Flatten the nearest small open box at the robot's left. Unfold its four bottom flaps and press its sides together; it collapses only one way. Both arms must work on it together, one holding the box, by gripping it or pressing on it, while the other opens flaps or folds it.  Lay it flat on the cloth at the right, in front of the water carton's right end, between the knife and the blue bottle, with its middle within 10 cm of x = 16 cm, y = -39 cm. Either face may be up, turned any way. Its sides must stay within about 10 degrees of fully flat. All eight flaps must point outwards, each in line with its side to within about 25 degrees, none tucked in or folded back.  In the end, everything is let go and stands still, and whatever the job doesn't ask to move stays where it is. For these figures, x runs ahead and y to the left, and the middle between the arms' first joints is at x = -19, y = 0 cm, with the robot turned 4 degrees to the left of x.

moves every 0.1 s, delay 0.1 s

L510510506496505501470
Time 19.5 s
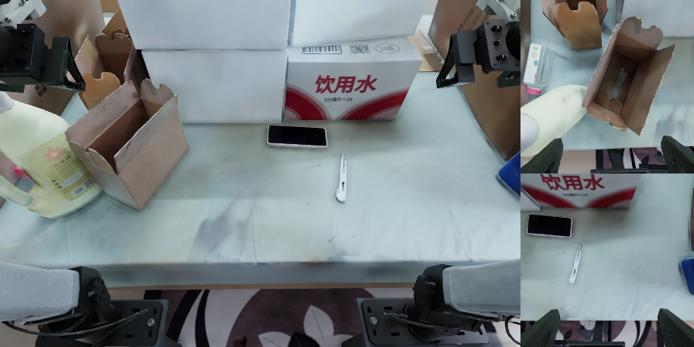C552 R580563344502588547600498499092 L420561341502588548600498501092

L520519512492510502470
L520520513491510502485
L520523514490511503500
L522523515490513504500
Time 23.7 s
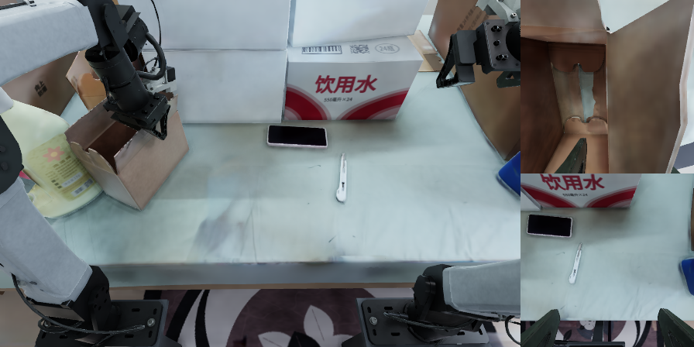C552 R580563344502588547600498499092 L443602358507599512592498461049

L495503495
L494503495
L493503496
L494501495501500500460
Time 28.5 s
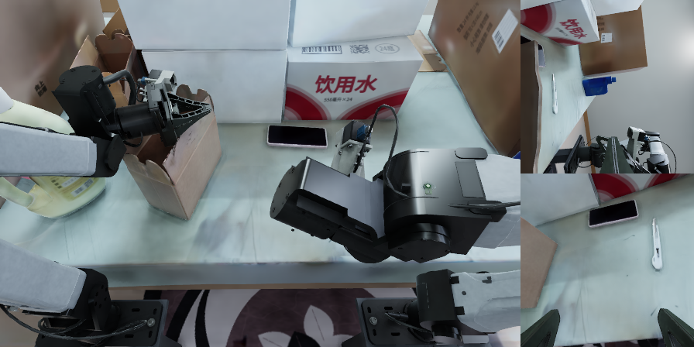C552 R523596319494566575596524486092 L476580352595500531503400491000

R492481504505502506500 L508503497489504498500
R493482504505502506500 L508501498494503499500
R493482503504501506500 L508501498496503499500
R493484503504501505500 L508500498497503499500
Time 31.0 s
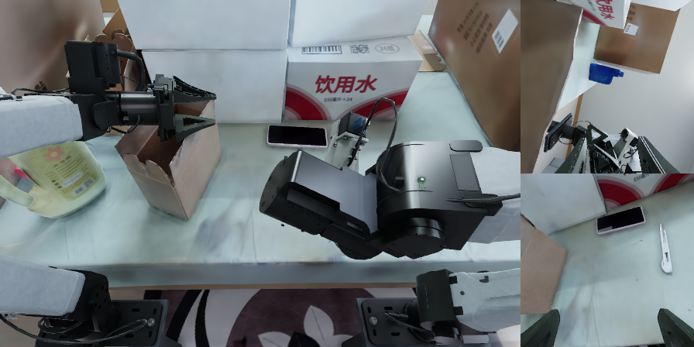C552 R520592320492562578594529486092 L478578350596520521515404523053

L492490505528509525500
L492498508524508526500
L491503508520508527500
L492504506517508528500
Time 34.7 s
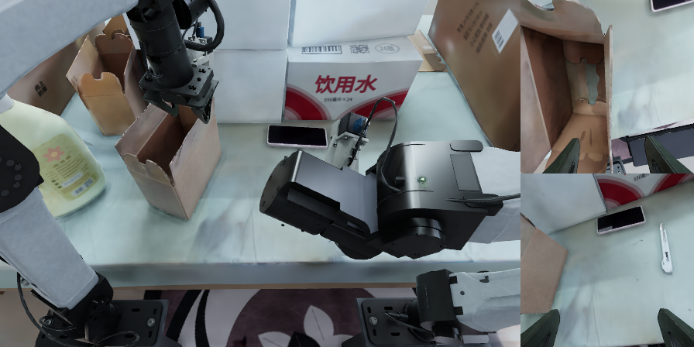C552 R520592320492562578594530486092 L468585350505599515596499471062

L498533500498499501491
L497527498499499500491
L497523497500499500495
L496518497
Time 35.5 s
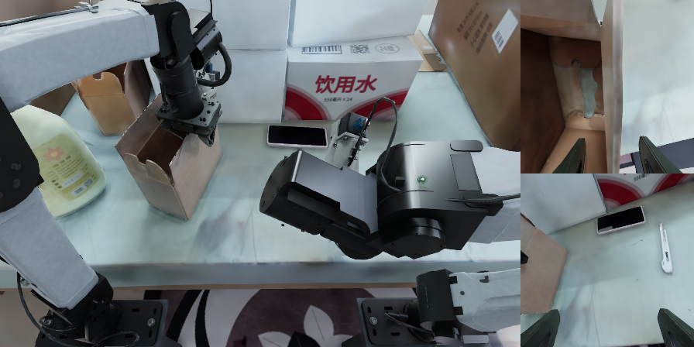C552 R520592320492562578594530486092 L468601351504599513596500470050

L496507498
L496504499
L496504498
L496504499
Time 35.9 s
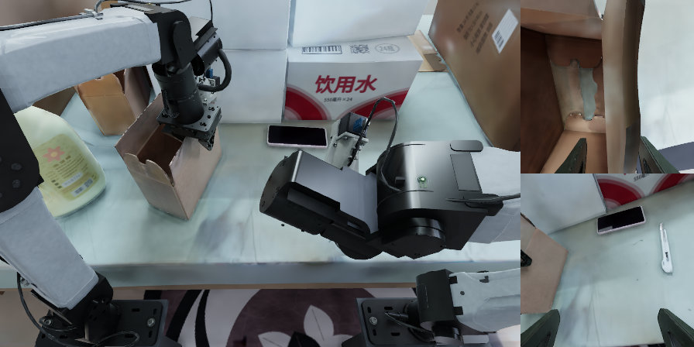C552 R520592320492562578594530486092 L468604351504599512596500471048

L496503498502499499460
L496500498502499499460
L496500496501499499474
L496499496500499499493
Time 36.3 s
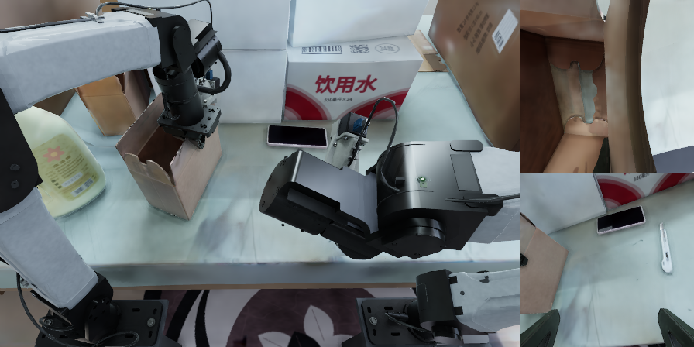C552 R520592320492562578594530486092 L468605352504599514596500471005

L497500496
L498499496
L498499496
L499500497
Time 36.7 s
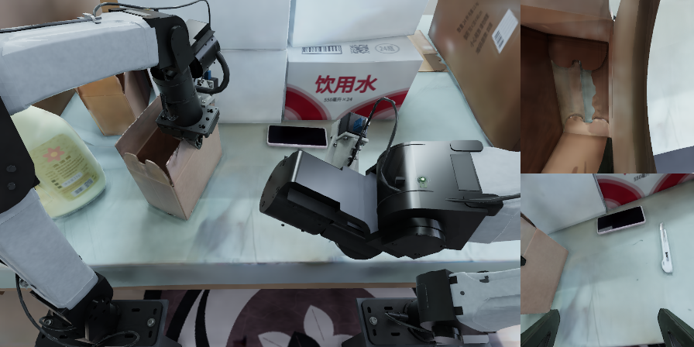C552 R520592320492562578594530486092 L467605351504599514596500471002

hold
hold
hold
hold
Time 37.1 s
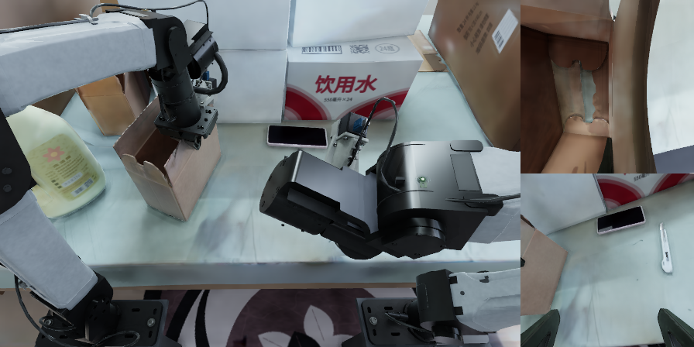C552 R520592320492562578594530486092 L467605351504599514596500471002

L501492500
L501484501
L502472503501500498499
L503461508503499495499
L509458515504498487499
L512462515503497481499
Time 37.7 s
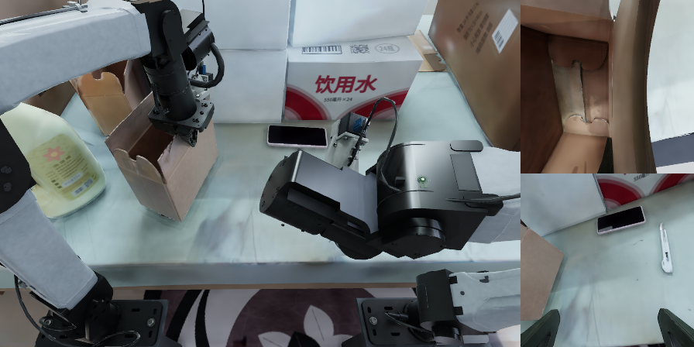C552 R520592320492562578594530486092 L466599349505599511596498473002

L515469511501497477499
L517472508500497475499
L518473506501497473499
L519471507502497472499
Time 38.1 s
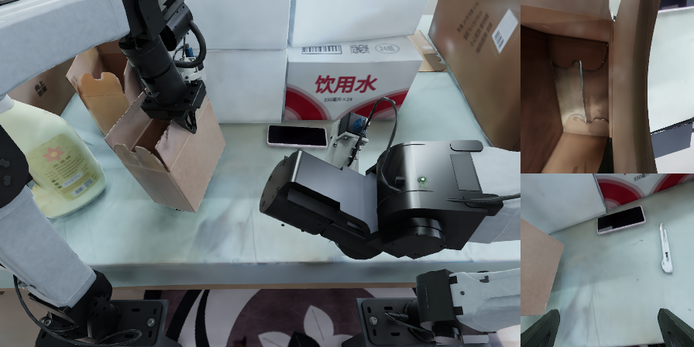C552 R520592320492562578594530486092 L467593352523597509596479479002

L519472506502497471499
L519477501500497472499
L518483499498497472499
L517484497497496472499
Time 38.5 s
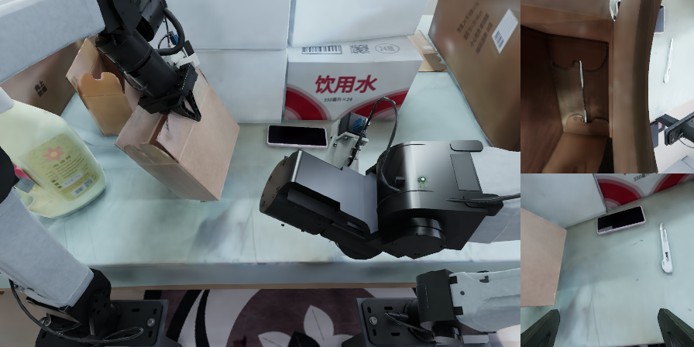C552 R520592320492562578594530486092 L470588355547587513588455483002

L516484497497496471499
L517483496497496471499
L516483495496496471499
L516483494496497471499
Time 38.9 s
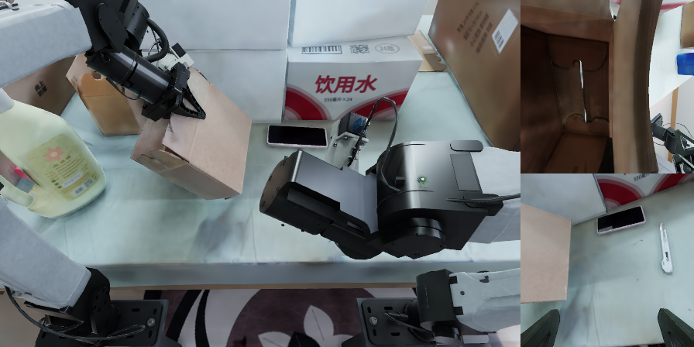C552 R520592320492562578594530486092 L472587355567573516575434488002

L515483493495497471499
L514483492495497470499
L513483491494497470499
L512483489493498470499
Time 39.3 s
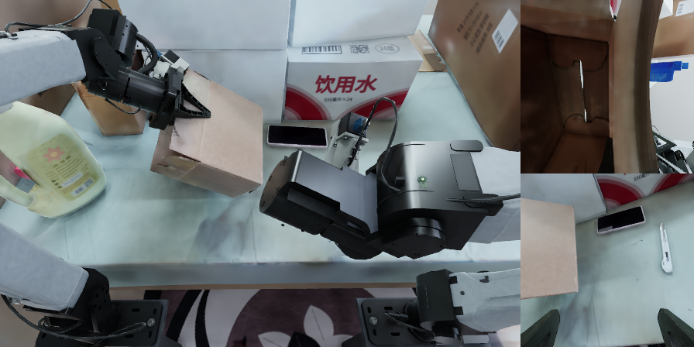C552 R520592320492562578594530486092 L474586356582553521556417491002

L512483488491498471499
L510484486489499471499
L509486485487499472499
L507490485485500474499
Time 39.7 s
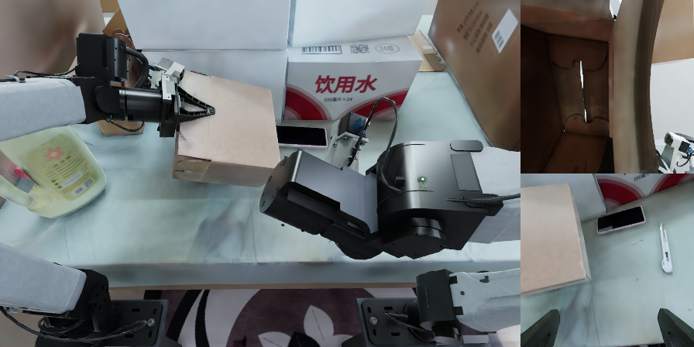C552 R520592320492562578594530486092 L477584355592527527531406487002

L505494485482501477499
L504497487480501480499
L503499491480502484499
L503504495480502487499
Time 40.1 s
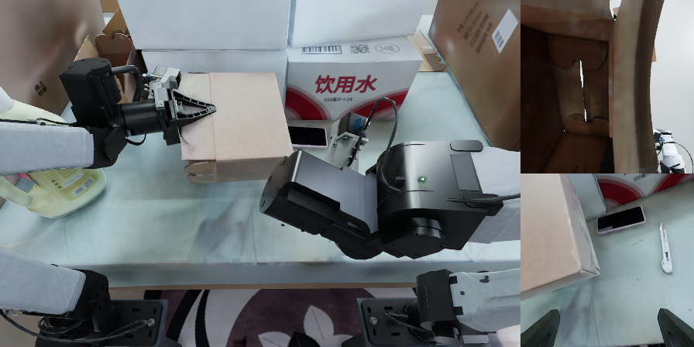C552 R520592320492562578594530486092 L478580352596505529509401486002

L503508499482502492499
L502508500485501495499
L502504501490501497499
L502503502494501499499
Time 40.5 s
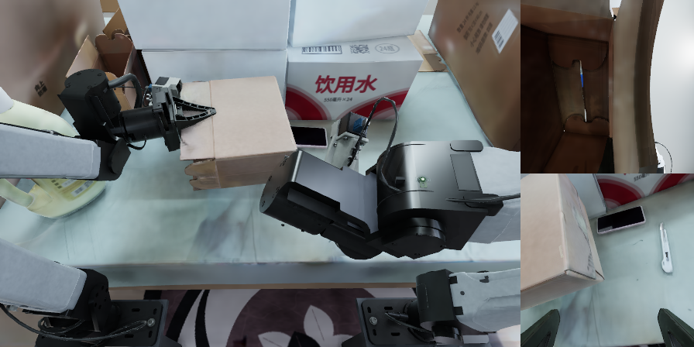C552 R520592320492562578594530486092 L478581351596500528500400498002

L502503503496501499499
L502502503497501499499
L502501502
L502500502
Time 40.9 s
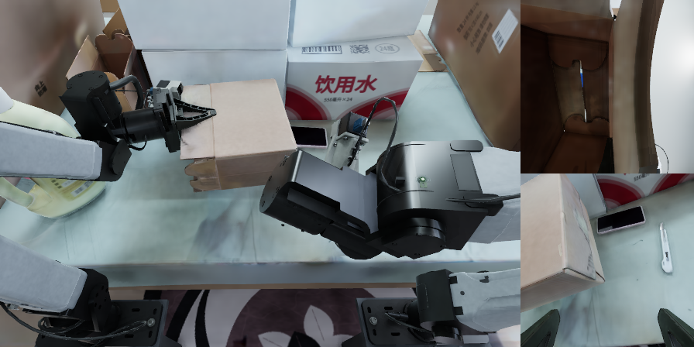C552 R520592320492562578594530486092 L478582351596500528499400502002

L501498501
L501497501
L501497501
L500497501
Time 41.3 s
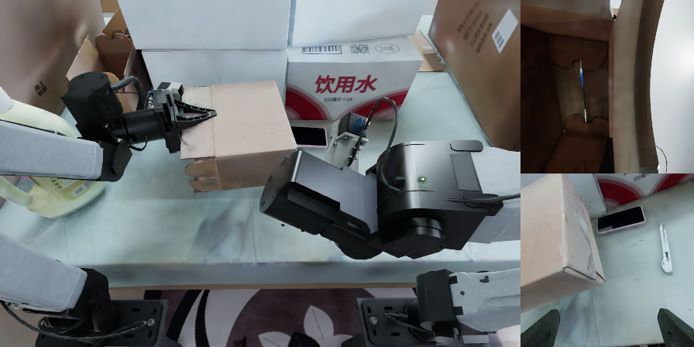C552 R520592320492562578594530486092 L478582351596500528499400504002

L501497501
L500497501
L500497501
L500497501
L500498501
hold
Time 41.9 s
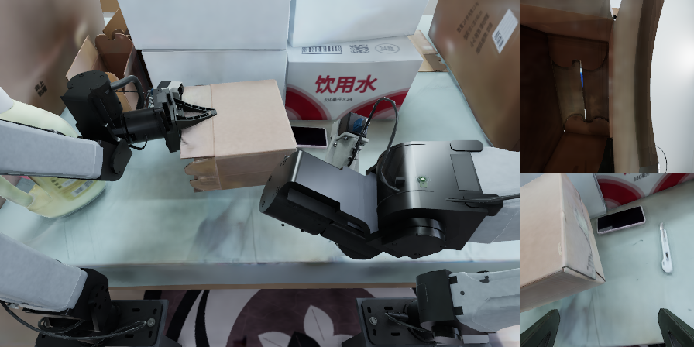C552 R520592320492562578594530486092 L478582351596500528499400503002

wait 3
R502510511499499502500
R505520522497497504500
R512528522495496499500
R510533518495494492500
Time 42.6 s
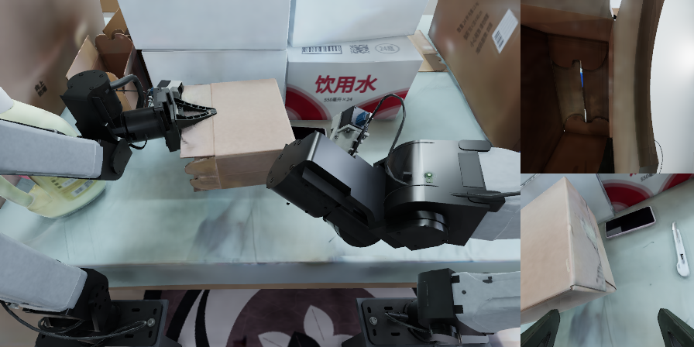C552 R519591325486560579590540485092 L478582352596500528499400503002

R503531519495494491500
R506527516496496491500 L502500497
R511524511496497491500 L504500493500504501499
R518520506497498492500 L505500490500506500499
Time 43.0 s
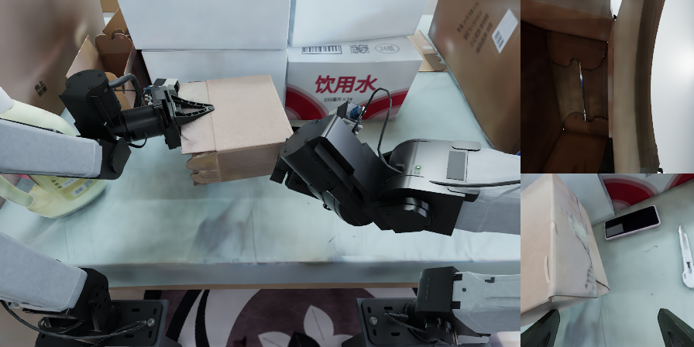C552 R519595331484562577591539488092 L477582354594500533499400502002

R523516505497500494500 L505500490500506500499
R529510505499501495500 L504499491500505500499
R533506507499501496500 L503501494499503500499
R535503510496498501500 L501501496
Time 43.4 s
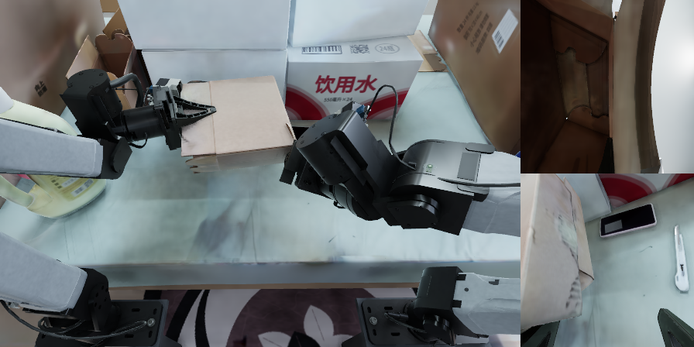C552 R523597332482564575592537491092 L478581352596500529499400502002

R536500513494495505500 L500501497
R531497515492492509500 L500501496
R522497514491488511500 L500501494500503500499
R507498512489484513500 L501501493500504501499
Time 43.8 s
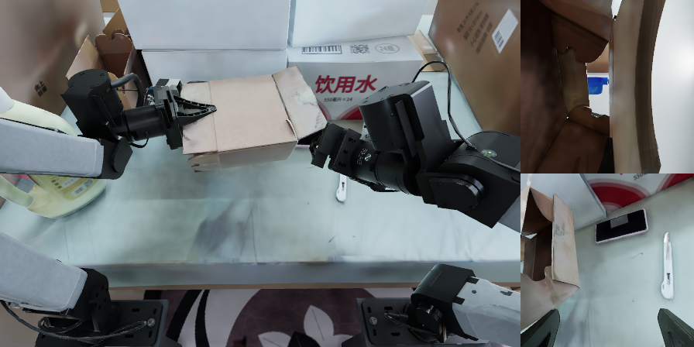C552 R534594337475566571589544491093 L478581353595500531499400503002

R494493511489481515500 L501501494501503501499
R483496510490477518500 L497499507502495500499
R479501510490476519500 L495498514502490500499
R479505511490476520500 L495499515500490500499
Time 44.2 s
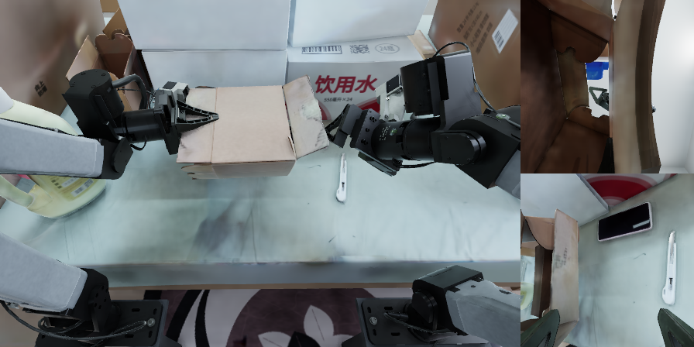C552 R538594343460569560583555492093 L479582348598500519499400503002

R478504513491477521500 L495500515500490500499
R479503513492478522500 L495501514499491500499
R479504512493479522500 L496501512499492500499
R478503512493480522500 L497501509499494500499
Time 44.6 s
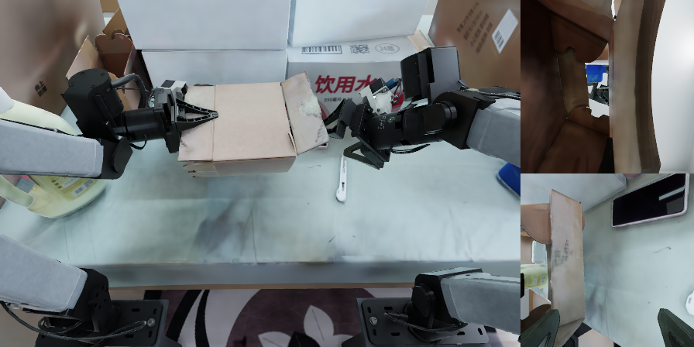C552 R534599348439567542573569497093 L479581349597500522499400502002

R478501511493481522500 L498501506499496500499
R476500510493482523500 L499501503
R475499509494483523500
R472498506493483523500
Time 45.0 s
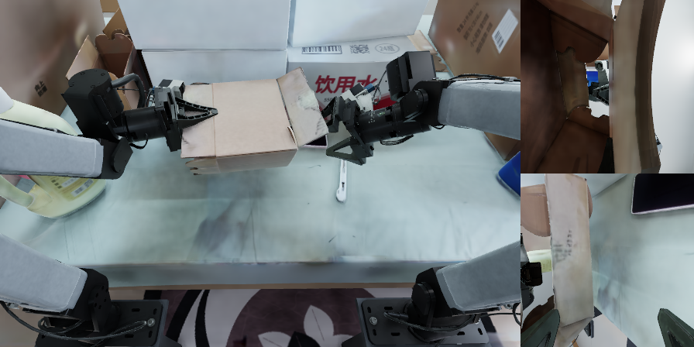C552 R527603353422557525559581500093 L479581351596500527499400502002

R469498504492484523500
R465496501492484523500
R460496497490483523500
R463495494491488517500
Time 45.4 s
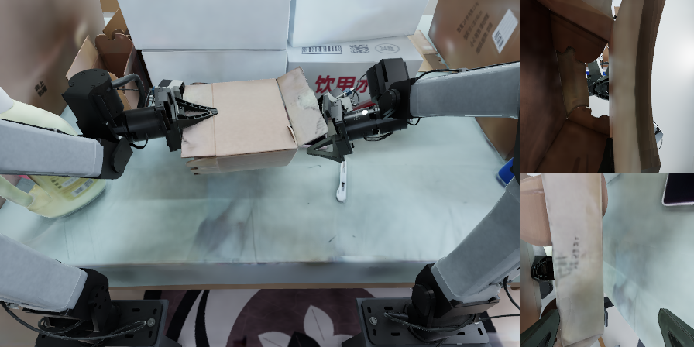C552 R518605356410543509543590501093 L479581351596500527499400503002

R469495494493493512500
R478500491493495508500 L502500498
R488513488490496505500 L502500498
R499525490490498504500 L501500498
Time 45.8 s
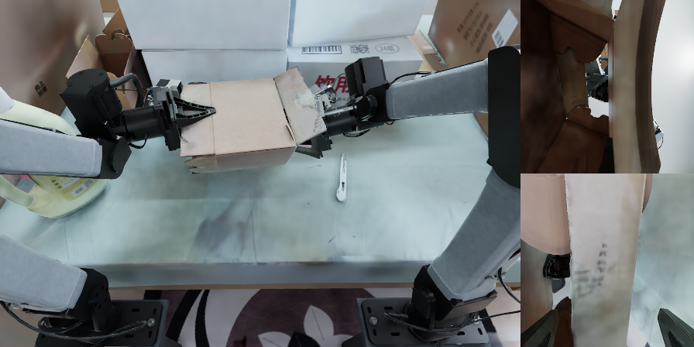C552 R509602357406534503534594505092 L478582352596500529499400503002

R502533489491498503500
R507533487491498502500
R512529488492498502500
R518527491495498502500
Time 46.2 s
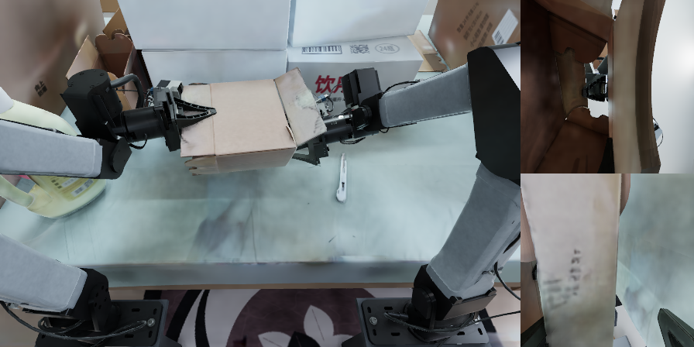C552 R508608357405532501532595503092 L478582352596501528500400503002

R524530492495499501500
R527533496496500500500
R525532498 L501498499
R517524499
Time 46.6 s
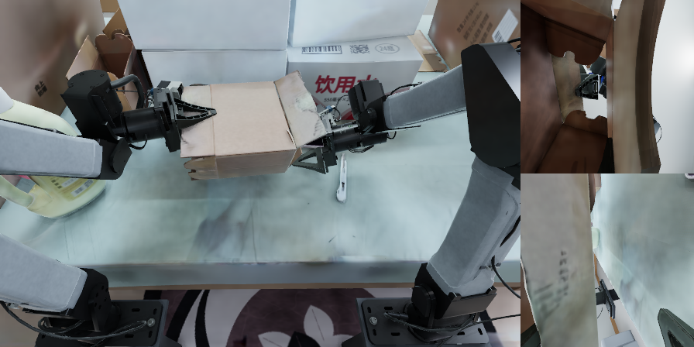C552 R515614355405532499532595496092 L478582352596501528500400504002

R513516501504499502500
R512511502504499503500 L500498501
R512511501502499503500 L500498502
R512511501 L499499502
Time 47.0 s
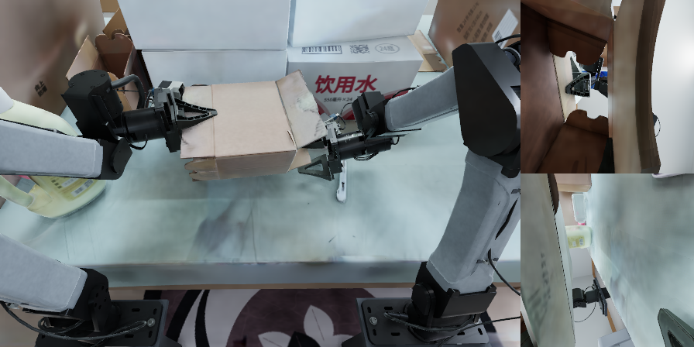C552 R518619354406533498533594498092 L478582351596500527500400503002

R511510501 L499499502
R510510501 L499499502
R510510500 L499499502
R510510499 L499499502
